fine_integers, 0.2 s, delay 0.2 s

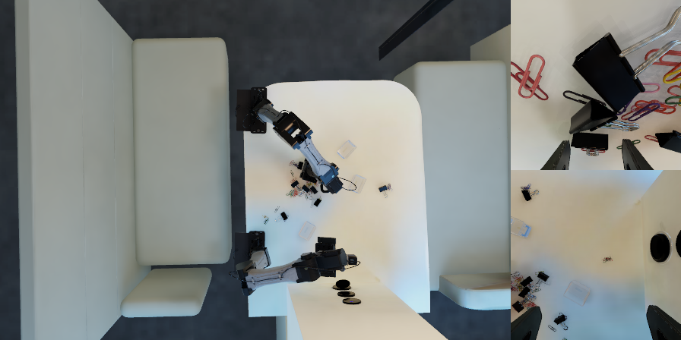R 269 -256 306, 47 -1 -88, 0 -100 2, 92. L 199 63 26, -27 7 -96, -28 -96 1, 45. Camera -43 46 2005, 2 0 -100, 100 1 2
26943,-25570,30591,30306,116,7599,9220,19935,6335,2553,-30473,4368,4371,4530

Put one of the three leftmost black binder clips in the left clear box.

26944,-25570,30594,30305,115,7601,9220,19077,7132,1796,-30159,4296,4899,4504
